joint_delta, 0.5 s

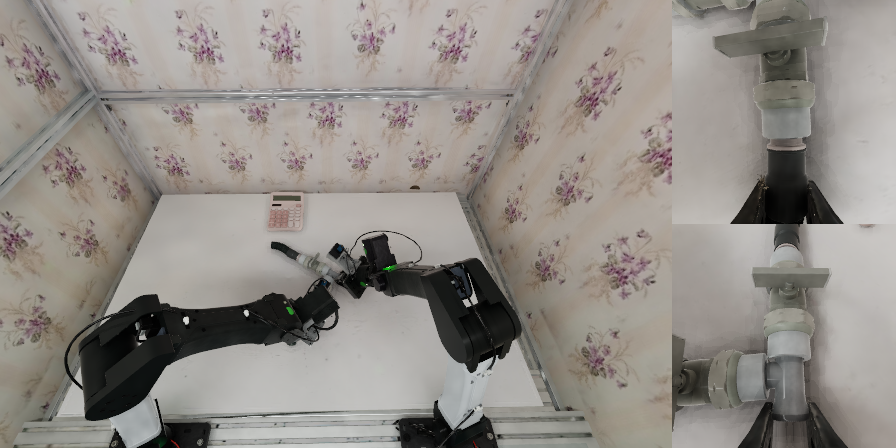R joints 20 109 54 3 -26 -28, 380 -88 26, 36 60 -71, 84 -54 -2, 25. L joints -58 107 64 -30 -21 -22, 259 11 30, 46 -3 -89, -49 -85 -22, 28. Camera -57 -60 791, 64 -2 -77, -2 -100 1

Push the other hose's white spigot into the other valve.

R500500500500500500475 L481493449582451467472
